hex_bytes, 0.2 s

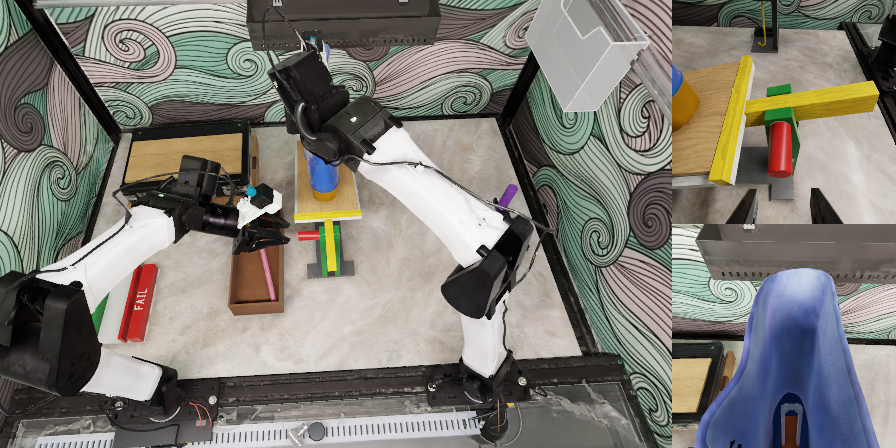R -39 478 552, -8 44 89, 100 0 9, 50. L -107 664 389, 88 46 5, 7 -2 -100, 32. Camera 853, 0 85 52, 100 1 0

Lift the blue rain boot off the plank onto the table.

8068027FF7F67FB800E4C800800800800800800A76
